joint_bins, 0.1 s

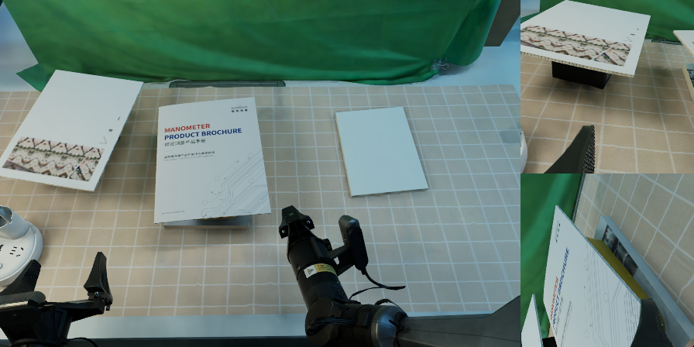R joints 68 95 -35 79 -48 38, 273 -49 104, 86 19 -47, -40 -31 -86, 46. L joints 1 -3 2 -3 15 -2, 180 309 150, 97 7 -22, 9 -99 9, 100. Camera -4 5 732, 52 1 -86, 1 -100 -1

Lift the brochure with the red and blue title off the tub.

131 133 124 130 126 132 115 128 128 128 128 128 128 255
